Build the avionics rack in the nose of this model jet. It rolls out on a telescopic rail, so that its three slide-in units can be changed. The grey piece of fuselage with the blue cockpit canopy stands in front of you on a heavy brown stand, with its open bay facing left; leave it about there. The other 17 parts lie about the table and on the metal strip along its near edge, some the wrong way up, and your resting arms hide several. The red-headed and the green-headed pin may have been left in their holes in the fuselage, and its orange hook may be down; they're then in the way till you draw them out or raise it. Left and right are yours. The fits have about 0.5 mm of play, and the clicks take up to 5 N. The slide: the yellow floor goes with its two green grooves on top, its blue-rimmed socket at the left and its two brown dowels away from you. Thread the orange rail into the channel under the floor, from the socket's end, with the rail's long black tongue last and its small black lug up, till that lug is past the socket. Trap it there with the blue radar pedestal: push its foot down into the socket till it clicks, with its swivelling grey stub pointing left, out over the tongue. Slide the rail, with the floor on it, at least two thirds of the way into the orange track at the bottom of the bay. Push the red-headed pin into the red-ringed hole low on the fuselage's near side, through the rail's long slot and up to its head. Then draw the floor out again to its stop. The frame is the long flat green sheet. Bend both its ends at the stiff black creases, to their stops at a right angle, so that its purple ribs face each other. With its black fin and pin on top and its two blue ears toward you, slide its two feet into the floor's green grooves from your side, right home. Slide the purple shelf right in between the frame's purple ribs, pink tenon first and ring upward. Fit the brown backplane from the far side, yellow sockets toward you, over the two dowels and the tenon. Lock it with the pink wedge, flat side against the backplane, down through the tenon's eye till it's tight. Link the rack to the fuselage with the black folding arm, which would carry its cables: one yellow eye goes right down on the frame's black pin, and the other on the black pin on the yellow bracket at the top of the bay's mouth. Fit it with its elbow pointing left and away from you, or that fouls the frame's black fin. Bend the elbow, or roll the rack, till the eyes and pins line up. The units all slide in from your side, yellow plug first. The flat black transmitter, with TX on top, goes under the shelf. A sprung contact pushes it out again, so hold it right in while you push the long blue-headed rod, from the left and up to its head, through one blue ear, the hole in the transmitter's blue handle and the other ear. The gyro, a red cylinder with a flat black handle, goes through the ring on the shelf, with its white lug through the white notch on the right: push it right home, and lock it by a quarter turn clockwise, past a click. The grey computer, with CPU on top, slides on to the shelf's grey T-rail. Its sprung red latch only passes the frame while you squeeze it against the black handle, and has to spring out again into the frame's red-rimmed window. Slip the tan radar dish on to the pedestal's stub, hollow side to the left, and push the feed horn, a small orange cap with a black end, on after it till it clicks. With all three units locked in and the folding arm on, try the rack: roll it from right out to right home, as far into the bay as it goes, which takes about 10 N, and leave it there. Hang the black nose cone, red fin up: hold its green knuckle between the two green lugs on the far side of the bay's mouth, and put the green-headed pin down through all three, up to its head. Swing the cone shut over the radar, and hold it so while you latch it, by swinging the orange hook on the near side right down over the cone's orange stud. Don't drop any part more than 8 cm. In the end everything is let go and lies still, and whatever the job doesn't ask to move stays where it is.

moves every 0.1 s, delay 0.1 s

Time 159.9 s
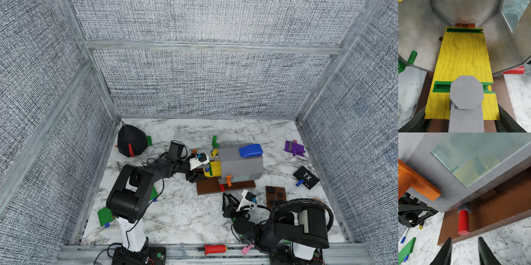C551 R536710331469519593574567511032 L512706358585552512515500401072

L481497497
L482499497
L482499496498499499500
L481500496
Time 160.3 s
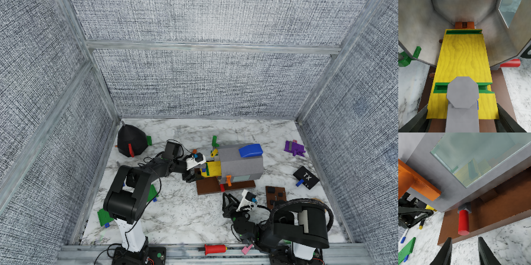C551 R536710331469519593574567511032 L508706358585552512514501401072

L481500496
L481500496
L481500496498498498500
L480500496498498498500
